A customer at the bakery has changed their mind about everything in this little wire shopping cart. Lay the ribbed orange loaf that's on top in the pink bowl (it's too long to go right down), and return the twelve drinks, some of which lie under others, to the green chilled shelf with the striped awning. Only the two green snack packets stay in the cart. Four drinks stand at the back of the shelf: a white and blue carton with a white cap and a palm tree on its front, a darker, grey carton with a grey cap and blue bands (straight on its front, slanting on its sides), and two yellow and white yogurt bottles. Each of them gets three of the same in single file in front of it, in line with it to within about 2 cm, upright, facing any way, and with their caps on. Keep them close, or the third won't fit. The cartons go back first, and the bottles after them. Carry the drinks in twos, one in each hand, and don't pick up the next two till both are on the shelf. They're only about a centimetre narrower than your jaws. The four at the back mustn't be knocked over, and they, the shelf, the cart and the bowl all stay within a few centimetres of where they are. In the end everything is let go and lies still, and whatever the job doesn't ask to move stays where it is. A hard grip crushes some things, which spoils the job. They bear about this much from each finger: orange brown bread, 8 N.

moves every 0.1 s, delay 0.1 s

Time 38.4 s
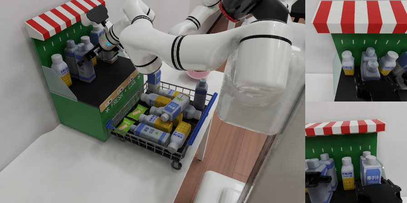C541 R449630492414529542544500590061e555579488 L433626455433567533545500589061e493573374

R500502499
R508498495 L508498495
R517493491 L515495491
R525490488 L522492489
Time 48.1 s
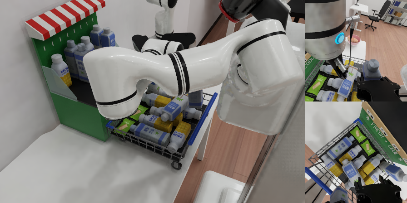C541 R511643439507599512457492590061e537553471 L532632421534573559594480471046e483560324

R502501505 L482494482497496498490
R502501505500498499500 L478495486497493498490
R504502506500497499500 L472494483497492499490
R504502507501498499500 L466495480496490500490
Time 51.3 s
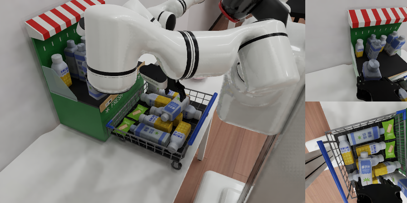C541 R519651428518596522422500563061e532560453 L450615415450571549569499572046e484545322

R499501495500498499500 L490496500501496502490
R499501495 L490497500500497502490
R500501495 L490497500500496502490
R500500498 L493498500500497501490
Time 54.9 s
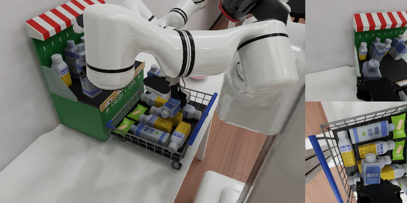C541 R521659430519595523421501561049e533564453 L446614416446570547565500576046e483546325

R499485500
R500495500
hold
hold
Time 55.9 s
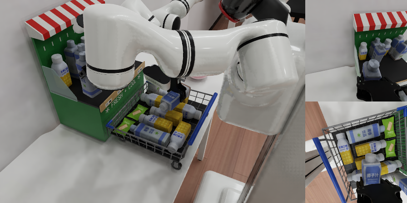C541 R519653431513597521425496566049e534558460 L446614416446570547565500576046e483546325

R482487511497509515490
R482486511497510516490
R482485511497510516490
R482486511497509516490
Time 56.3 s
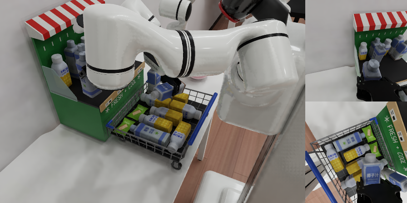C541 R512647437494598517439482578049e537553470 L446614416446570547565500576046e483546325

R481486511497509516490
R481486511497509515490
R481486511497510516490 L502501504
R482486512497510516490 L503501508500498501490
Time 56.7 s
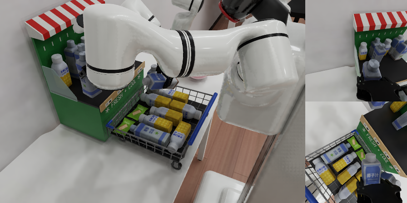C541 R504641442474595516458474587048e541550478 L446614416446570546565500576046e482546326

R483486512497509516490 L504502511
R483486513497509516490 L504502511500498500490
R483487513498509516490 L505503514500496500490
R483487515498509516490 L506503519500495501490
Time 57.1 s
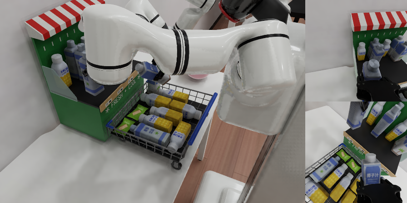C541 R497635447455587518479470593048e545550483 L447615421443569544561500579046e481549334

R484487515498509516490 L508504522500496501490
R484488516498510516490 L507505521500496501490
R484489515497509516490 L506505522500495501490
R485490515497508516490 L507506524500495501490
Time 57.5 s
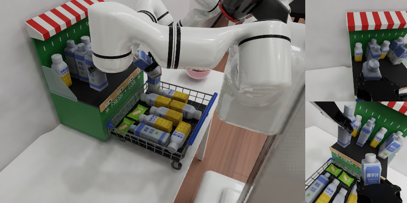C541 R490630454439576523501472596048e547553486 L450617430439569540555500583046e481552348

R486490517498509516490e503512503 L507505525500495501490
R487490517497509516490e502515502 L507506525500495501490
R487490517497508516490 L502506523500495501490
R488492519497509516490 L498507520500496501490
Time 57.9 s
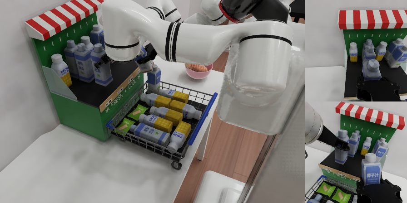C541 R484625462426560529520479596048e549560488 L453619440436568536550500587046e484556362

R488494520497508517490 L495506518500496501490
R487494523497508517490 L496506519500496501490
R484499527497508516490e520534508 L494506514
R480501528497508517490e524538507 L490505508
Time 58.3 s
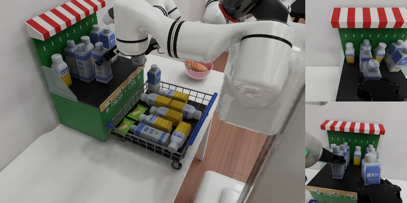C541 R478623471417543536536490593048e553569490 L452622448434567534546500589046e487558370

R489503518498505510490 L491503501
R485505514499503506490 L493503501
R477506514499502507490 L494504502
R477506517500502507490e513520500 L493503502
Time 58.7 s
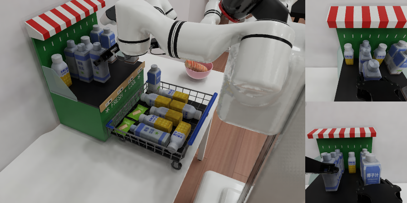C541 R472625480415533541543498590048e559578492 L448623449434567533545500589046e488559371

R485504510500501504490e514520500 L495502501
R488504507 L497503500
R486503505 L498504500
R487502504 L498504499
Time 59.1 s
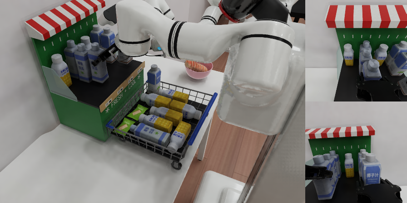C541 R466628484415531542544499590048e562582491 L447624450434567533545500589046e488560371

R488500503e504508498 L498503499
R490501501e505510498 L498502499
R494500501 L499502499
R496501500 L499503499
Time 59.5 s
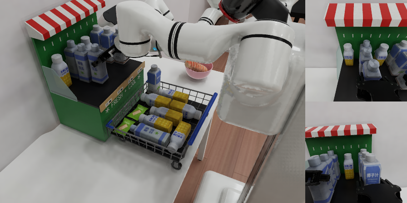C541 R463629486415531542544499590048e562584491 L447624450434567533545500589046e488560371

R495502499 L498503500
R495504499 L498504500
R496504499e504509497 L498504499
R497501499e505508498 L499503499
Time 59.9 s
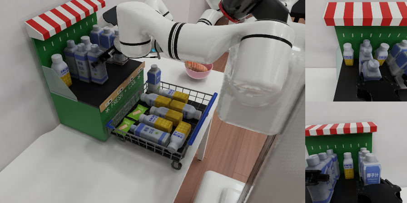C541 R462631486415531542544499590048e563585490 L446626450434567533545500589046e488561371

R498499499 L499501499
R498498498
R498498498
R498498498
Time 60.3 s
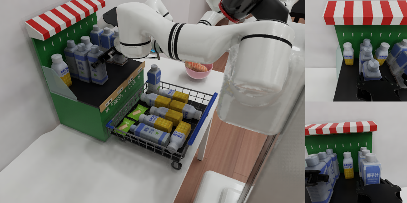C541 R462632486415531542544500590048e564587490 L446626450434567533545501589046e488561371

R499498499
hold
hold
hold
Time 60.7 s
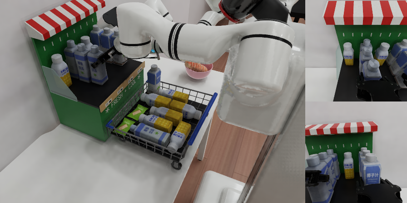C541 R462631486414530542544499590048e564587490 L446626450434567533545501589046e488561371

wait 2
R500500499500500501514 L500500500500500500516
R500500499500500501514 L500500500500500500516
R500501501500500500512 L500500500500500500514
R502504501
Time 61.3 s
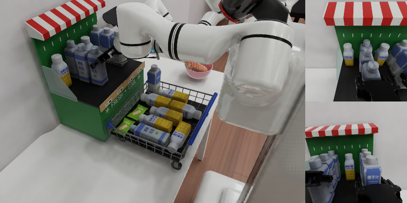C541 R461630485414529542544500590061e564587490 L446626450433567533545501589061e488561371

R501503501
R501502500
hold
R506499497 L508497495
R511496495 L516493491
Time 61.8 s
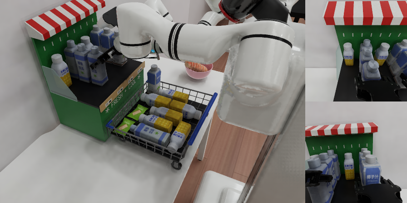C541 R462631485414530542544500590061e564587490 L447625449433567533545501589061e488561371

R514493493 L525491488
R516492493 L529490485500500499500
R510495495 L519493491
R510496496500500499500 L518499489498501496495
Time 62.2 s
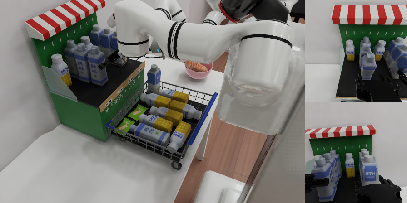C541 R467629482414530542544500590061e566588491 L456622444434568533545500589061e487559370

R514494495 L525505482496500492495
R515495494499500499500e508505501 L525505482496500492500
R517496494498501496500e507504502 L522510482495501490500
R519496493497501494500 L522516479493500486500
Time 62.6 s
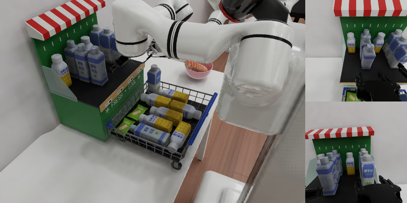C541 R474627480415533542544499590061e568588491 L466625437443577529546501589057e486558368

R514497494497500496500 L515513483495499489500
R514499496497501495500 L513514484495500489500
R517501496496502491500 L517521480493500486500
R511499496496501494500 L511515487496499490500
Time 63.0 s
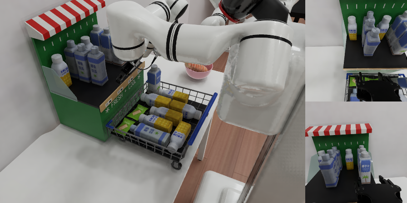C541 R481628478420544541545499589061e568587492 L473632429459589520546501589057e485559364

R509499497496501495500 L511515487495500490500
R514503496495501491500 L515520482493500486500
R509500497497500494500 L510515487496499490500
R508499498497501494500 L509515488496499490500
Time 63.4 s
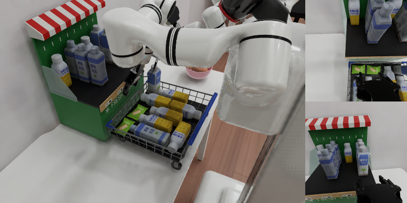C541 R485628476425553539546500589061e567585493 L478639423473595514547501588057e484561362

R513503497496501490500 L515521483493500486500
R507500497497501495500 L510516488495499490500
R507500498497501495500 L510516488495499490500
R512504497495501491500e494488503 L515522484493500485500
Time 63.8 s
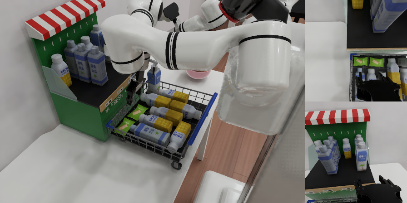C541 R489630475432564537547500588061e565582493 L483645418488599506548501588057e484564360

R507501498497501494500e495489503 L510516488495499490500
R506500499497501495500 L510516488495498490500
R510503497496501493500 L514519485494500487500
R507500500497501495500 L510516486495499490500
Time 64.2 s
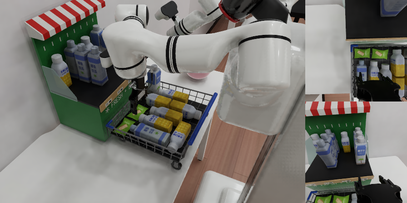C541 R493632473440573533548500588061e563580494 L488653412506600497548500588057e485568361

R505500500498501496500 L508513489495499492500
R505501500498501496500 L509513490495500492500
R504501499498500496500 L508512490496499493500
R503500500499500497500 L507509492497499494500
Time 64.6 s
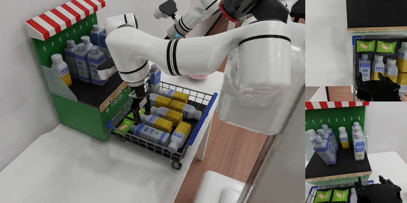C541 R496633473445577531549500587061e563578494 L491658408516598492548499588057e486571363

R502499500 L505507494497500495500
R502500500499501498500 L505506495498500496500
R503500500 L505505496498500497500
R502500500499500498500 L505506495498500497500
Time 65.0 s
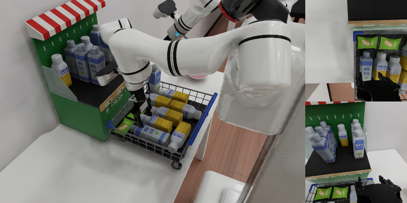C541 R497633473447579530550500587061e563578494 L492660406522597489548499588057e487572364

R503501500 L504506495498500496500
R502500500499500498500 L504506495498500496500
L503503497
L503501500
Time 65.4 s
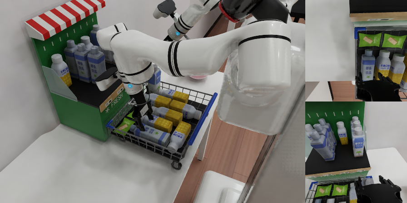C541 R498633472450581529550500587061e563577495 L493662404526596487548499588057e488573365

hold
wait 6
L502506499
L504513499
L505517499
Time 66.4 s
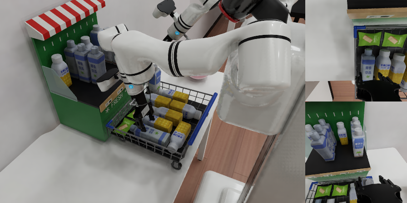C541 R498633472449581529549500587061e562577495 L495665404526595486548499588057e489575366

L505517498
L504516498
L504516497
L503512498
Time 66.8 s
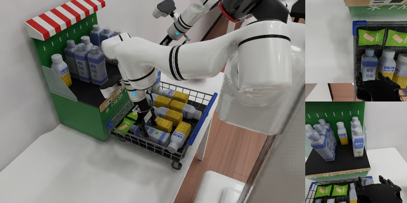C541 R498633472449581529549500587061e562577495 L496671403526595486548499588057e490578365

L502508498
L500504500500500500460
L500502500500500500460
L500501500500500500460
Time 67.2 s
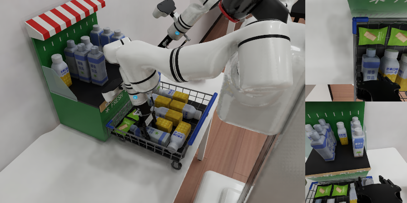C541 R498633472449581529549500587061e562577495 L497673403527595486548500588050e491579365

L499501500500500500460
L499501500500500500460
L499495500
L499490500
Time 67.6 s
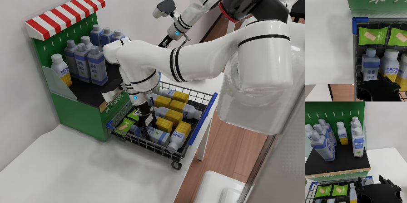C541 R498633472449581529549500587061e562577495 L497672403527595486548500588050e491579365

L499482500
L500478502
L500473502
L500470501
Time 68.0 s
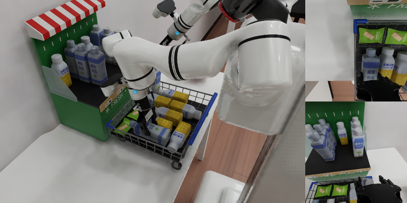C541 R498633472449581529549500587061e562577495 L497664403527595485548500588050e489576364

L499481501
L499493501
hold
hold
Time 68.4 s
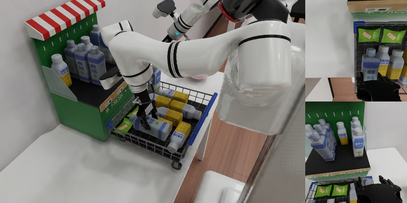C541 R498633472449581529549500587061e562578494 L497660403527595486548500588050e487573362

R505505497502502501500 L497496502502500503490
R509511494504503501500 L494493504504500506490
R516521486505502502500 L490489505507501509490
R519525485506504503500 L489486506508501511490
R516520488504502501500e490511484 L492490505506502508490
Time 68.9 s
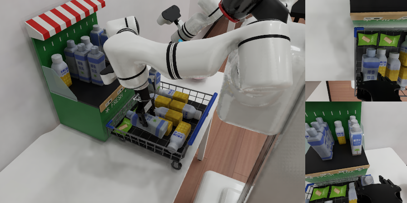C541 R503640469448577538555496583061e560583489 L494656404515599493547499588050e485571358

R512520492502499504500e500508494 L492490506507502508490
R512526495503498507500 L488487507508500511490
R514526493502498504500 L490488506507501510490
R507512495e501505497 L497495504504501504490e498498494
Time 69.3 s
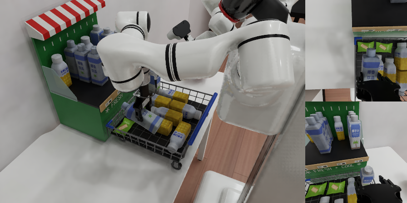C541 R508649467443572540555496584061e560588486 L490651406502600502549498587050e483569353

R501502498e494494500 Le500500498
Re492491500 Le500500500
Re492491500 Le500500500
Re492490500 Le500500500
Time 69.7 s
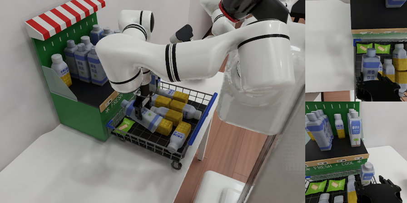C541 R508649466443571540555497583061e558587485 L490651407501600503549497587050e483569351

Re492490500 Le500500500
Re491488499 Le500500501
Re490487499 Le500500501
Re489486499 Le500500501
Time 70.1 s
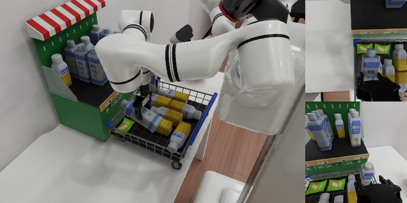C541 R508649466443571540555497584061e556585485 L490651407501600503549497587050e483568351

R501509502500499503500 L493492504504501507490
R502518504500497506500 L487485507508501513490
R504515503500498503500 L486482509510502515490
R503506501e512509504 L487483508510501515490
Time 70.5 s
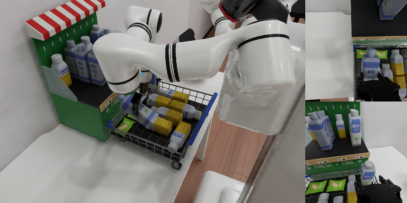C541 R509654467438568539552499585061e557585486 L485646409486598513550496587050e482567348

Re513510504 L487482509510501516490
R502501500 L487482509509502516490
L486483509509502516490
Re510507502 L486483510509501516490
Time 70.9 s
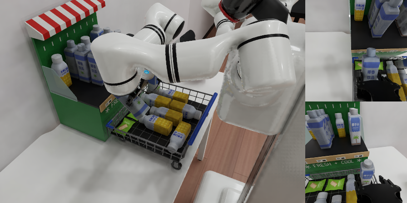C541 R509654467438568539552499585061e562589487 L479638414465590527551494586050e482566346

Re517512503 L487483511509500515490
L488483512509501515490
L487483515508500516490
Re512509501 L488484516508499517490
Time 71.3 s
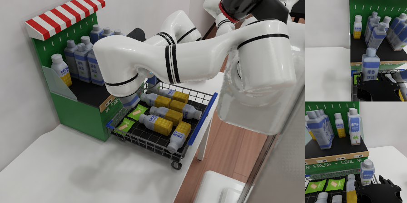C541 R509654467438568539553500585061e564591487 L473631419446575537551494586050e483569349

Re513509501 L489484519508500517490
L489485520507499517490
L490486522507497517490
L492487522506497515490
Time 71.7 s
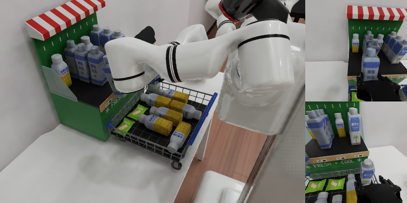C541 R509654467438568539553500585061e566592487 L468625427429555544550496587049e486573358

L495491516504498510490
L496492513503498509490
L496492512503498509490
L498493512503498508490
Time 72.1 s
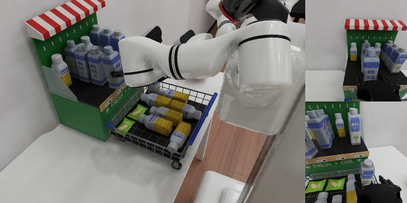C541 R509654467438568539553500585061e566593487 L467622433421543544548498588049e490577366

L497493509502498507490
L498494507502499505490e507509505
L498494506502499505490e507511503
L498496505502498505490
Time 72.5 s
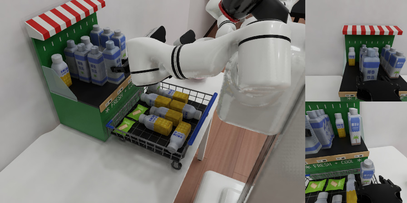C541 R509654467438568539553500585061e566593487 L466620437418536544547499588049e494580370

L499496506502498505490
L499495506502498505490
L500495504501499504490
L500496501
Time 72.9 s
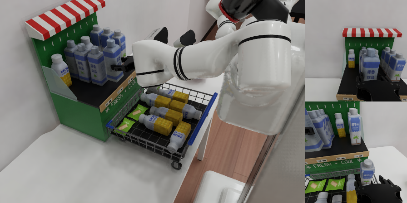C541 R509654467438568539553500585061e566593487 L466620439415531543545500589049e496582372

L499497500
L499497500
L499497500
L499497500
L499498500
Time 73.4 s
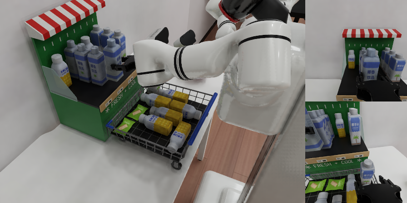C541 R509654467438568539553500585061e566593487 L466619439415530543545500589049e496582373

hold
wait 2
R497503501499502500500
R494505501498504499500
R493508504498504499500
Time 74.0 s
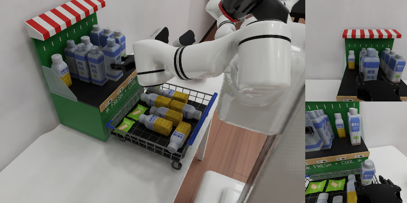C541 R508655467439569539555501584061e567593487 L466619439415530543545501589049e496582373

R491508505e509508499
R492510507e512508500
R492511508
R491511507
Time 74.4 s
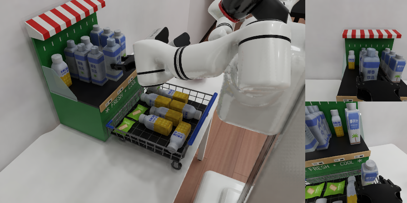C541 R504659469440570539556502583061e569595487 L466619439415530543545501589049e496582373

R491510509
R492510509e507505499
R492511509e508506499
R494509507
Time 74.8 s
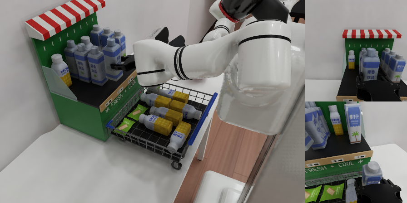C541 R500663472440570539556502583061e571596487 L466619439415530543545501589049e496582373

R496505504
R499502503500501500460
R500501503500501500460e503503498
R500501502500501500460
